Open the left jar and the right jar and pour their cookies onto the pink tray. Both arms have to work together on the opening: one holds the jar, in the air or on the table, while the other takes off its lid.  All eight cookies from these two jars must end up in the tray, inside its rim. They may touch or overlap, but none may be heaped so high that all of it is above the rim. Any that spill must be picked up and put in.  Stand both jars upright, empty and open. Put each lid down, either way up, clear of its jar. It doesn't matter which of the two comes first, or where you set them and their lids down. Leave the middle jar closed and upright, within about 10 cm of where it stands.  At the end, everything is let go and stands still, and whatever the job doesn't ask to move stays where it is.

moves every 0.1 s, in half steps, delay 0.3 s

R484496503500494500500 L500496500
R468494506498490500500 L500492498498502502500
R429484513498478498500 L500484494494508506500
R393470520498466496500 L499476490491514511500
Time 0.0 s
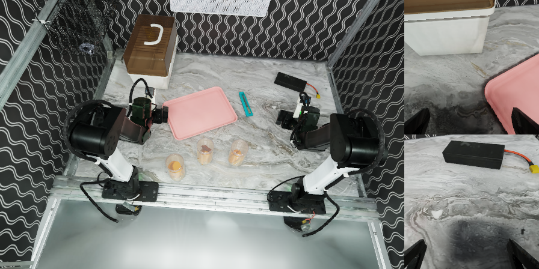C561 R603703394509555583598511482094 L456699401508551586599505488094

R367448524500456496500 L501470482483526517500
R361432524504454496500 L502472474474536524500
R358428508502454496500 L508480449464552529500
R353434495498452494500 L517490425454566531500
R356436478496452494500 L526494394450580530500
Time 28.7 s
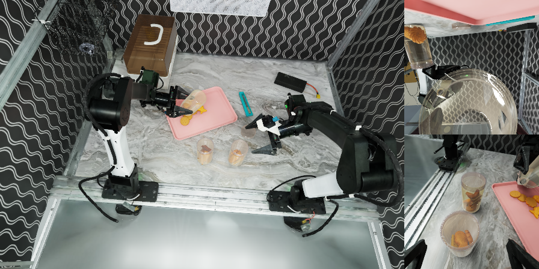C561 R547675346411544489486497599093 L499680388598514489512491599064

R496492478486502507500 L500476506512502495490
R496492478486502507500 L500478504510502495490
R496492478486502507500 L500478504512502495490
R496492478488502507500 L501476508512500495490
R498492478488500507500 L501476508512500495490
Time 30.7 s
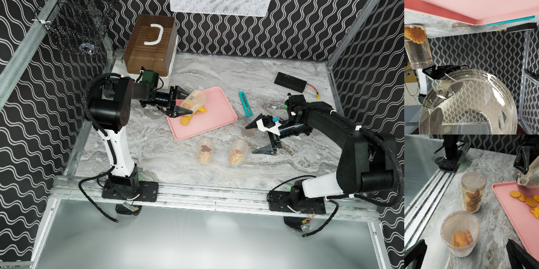C561 R547675346411544489486497599093 L499680387598514489512491599064

R498492476486500507500 L500478504510502495490
R496492476486500507500 L500478504512502495490
R496492478486502507500 L488476505526500494490
R496492478486502507500 L478476506538498495490
R496492478488502507500 L454476497570494497490
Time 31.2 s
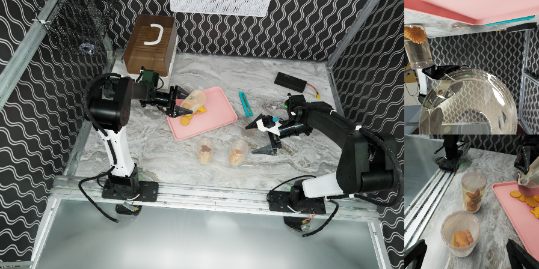C561 R547675346411544489486497599093 L499680388599514489512491599064

R496492478488502507500 L437474487596492499490
R496492478488502507500 L430478471621496505490
R498492478488500507500 L433484463635498512490
R498492476488500507500 L446492450644506518490
R498492476486500507500 L455498437646512524490
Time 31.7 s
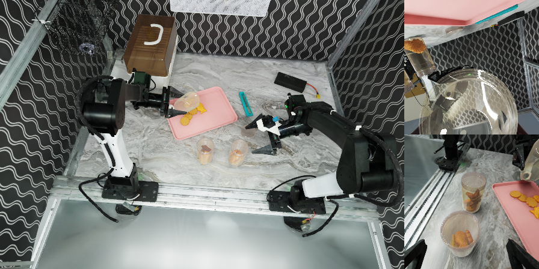C561 R547675346411544489486497599093 L491678387599514498507464593064

R498492476486502507500 L471500430648520525490
R496492478486502507500 L478504423648526527490
R496492478486502507500 L490510415648534527490
R496492478488502507500 L497512410646538527490
R498492478488502507500 L505516401646546526490
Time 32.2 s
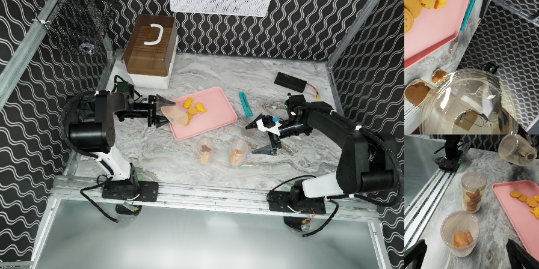C561 R547675346411544489486497599093 L481676375597520509515409539064

R498492478488500507500 L508518395646550524490
R498492476488500507500 L512524393644558520490
R496492476486500507500 L518530386640562516490
R498492476486502507500 L519534380637568510490
R498492478486502507500 L519538376635574506490
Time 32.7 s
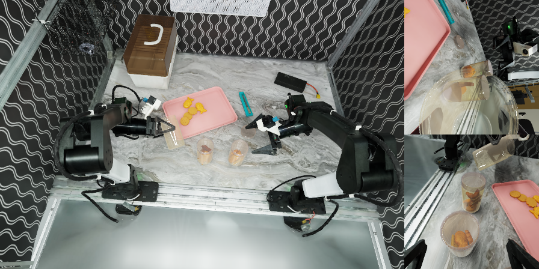C561 R547675346411544489486497599093 L481678357596527506527414456064

R496492476486502507500 L514544391620568501490
R496492476486502507500 L509548403608564496490
R498492478486502507500 L503552434580546496490
R498492476488500507500 L501552460558532496490
R498492476488500507500 L501546486538520497490
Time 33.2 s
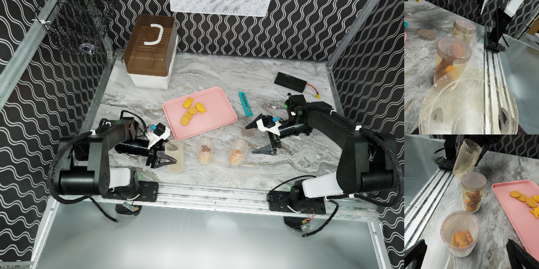C561 R547675346411544489486497599093 L485685334594532489499470405064

R496492476488500507500 L500538498528512500490
R496492476486502507500 L500524506522508500490
R498492478486502507500 L500516504518506501490
R498492476488500507500 L500510502512504501531
R498492476488500507500 L500508500510504501531
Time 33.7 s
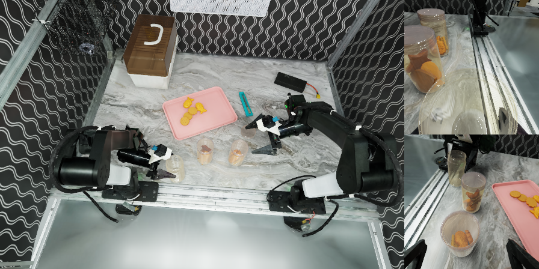C561 R547675346411544489486497599093 L485693326593534482484494402064

R496492478486502507500 L500506498508504501522
R496492478486502507500 L502506498506504502500
R498492478486502507500 L502506498506504502500
R496492478488500507500 L500506498506504502500
R496492476488500507500 L500506498
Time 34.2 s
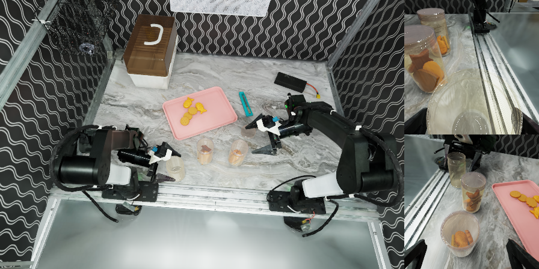C561 R547675346411544489486497599093 L485694327593534483483498401093

R498492478488502507500 L500506498
R498492478488500507500 L500506496
R498492478488500507500 L500506498
R496492478486500507500 L500506498
R496492478486502507500 L500506498
R496492478486502507500 L500506498
R498492478486502507500 L500506498
R498492478486502507500 L500504496
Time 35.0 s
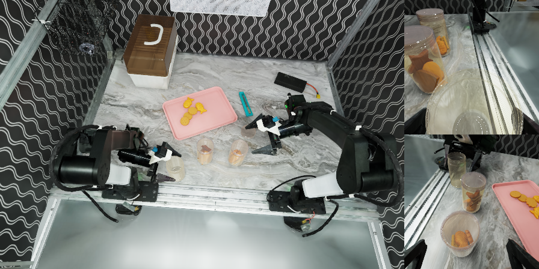C561 R547675346411544489486497599093 L485694327592534483482499402093

R498492478486502507500 L500504496
R496492478486502507500
R496492478486502507500
R498494478488502507500
R499494480488500507500
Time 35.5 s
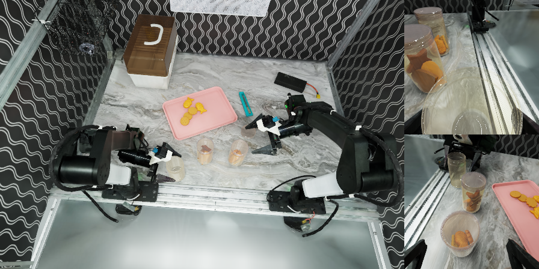C561 R547675346411544489486497599093 L485695327592535483482499402093

R499494480490500505500
R499494482490500505500
R499494484492500505500
R499494484492502505500
R499494484492502505500
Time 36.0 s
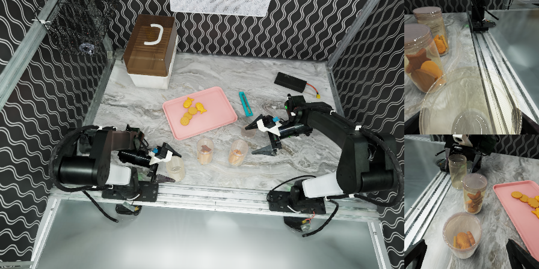C561 R547675345411543488486499599093 L485695327592535483481500402093

R499494484492500505500
R499494484492500505500
R499494484492500505500
R499494484492500505500
R499494484492502505500
R499496486494502504500
R499496488494500504500
R499496490494500504500
R499496490
R499496492
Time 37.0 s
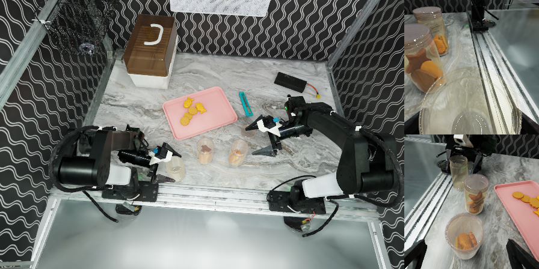C561 R547675344410542487486500599093 L485695327592535483481500402093

R499496492
R499496492 L500488502
R499496492 L498478502500500504500
R499496492 L494446502501500510500
R499496492 L492416505499500516500
R500498494 L494394506494500529500
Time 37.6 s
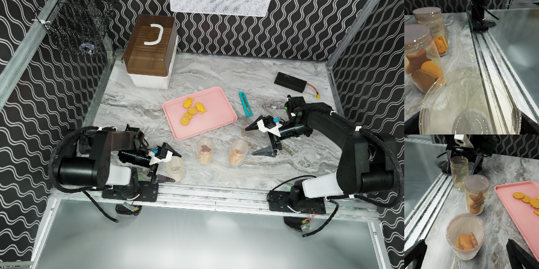C561 R547675344410542487486500599093 L485694327592535483481501402093

R500500494 L496388500483500541500
R500500496 L517414513476496558500
L535442534473488570500
R502502496 L568476557479470568500
R502502496 L595494587494452559500
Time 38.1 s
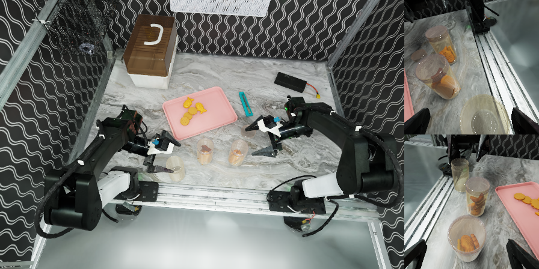C561 R547674343410541487486502599093 L485676330586549484475512404093

L623500589504436534500
L645492592513428511500
L652480577515426487500
L653470567512430473500
L622464557510440467500
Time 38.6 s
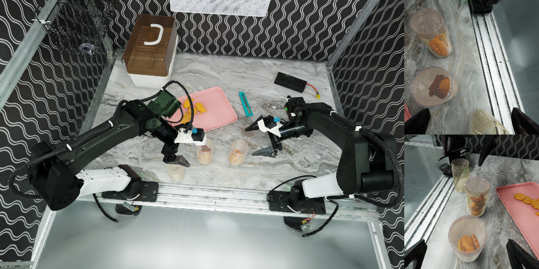C561 R547674343410540486486502599093 L501674332562576481477494403093

L592466549506452470500
L557470544504464476500
L537474537505476482500
L526478528503484486500
L522484522503488488500
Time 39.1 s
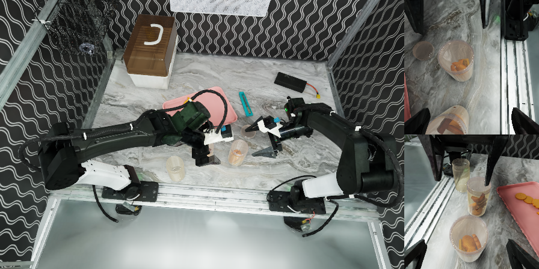C561 R547674343410540486486503599093 L522674337568573502504499400093

L519486519503490490500
L517486519503492490500
L517486517503494492500
L517486517503494492500
L517486517503494492500
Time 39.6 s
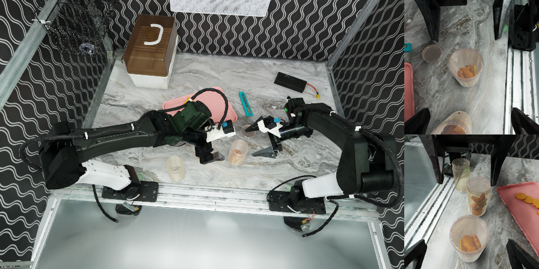C561 R547674343410540486486503599093 L523673339570571507511499401093

L517484517503494490500
L517484517503494490500
L517484517503494490500
L517484515503494490500
L517484515503494492500
L515486513503494492500
L513488513504494494500
L513488513504496494500
L511488511504496494500
L513488511504496494500
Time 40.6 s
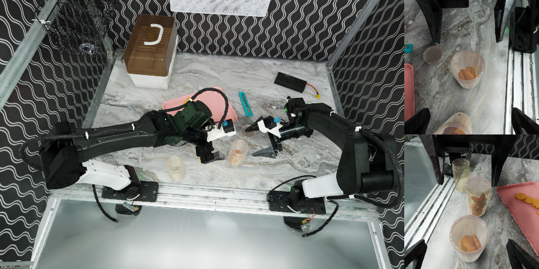C561 R547674343410540486486503599093 L524672339571570507511499401093

L511488511504496494500
L511488511504496494500
L513488511504496494500
L511488511504496494500
L511488511504496494500
L513488511504496494500
R498512502 L521492513504496494500
R496524502500502502500 L531498514504496494500
R486550503500502506500 L555510516504496494500
R476568508501504510500 L574514519503496492500
R477554512501502508500 L564502519505496490500
R473548518503502510500 L566488523507494485500
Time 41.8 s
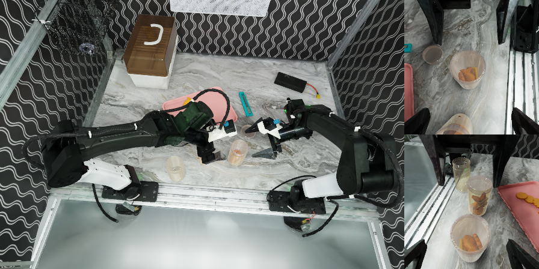C561 R547676342409540486486503599093 L525674339570571507512499401093

R472540522505502512500 L566474527509494481500
R471544516503502512500 L568478525509494481500
R477532516503502510500 L556478524507494483500
R481522519505502510500 L548476521507496485500
R483520519505502510500 L546472521507496485500
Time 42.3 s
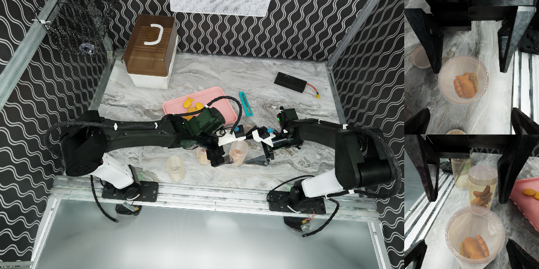C561 R543687340407535486487504599093 L533682340568573506511498401093

R485522513503500508500 L546474521507496485500
R485522511 L541478519505496486500
R487518511502500506500 L539478517505496488500
R489514509 L535474517505496488500
R490516507 L537474517505496488500
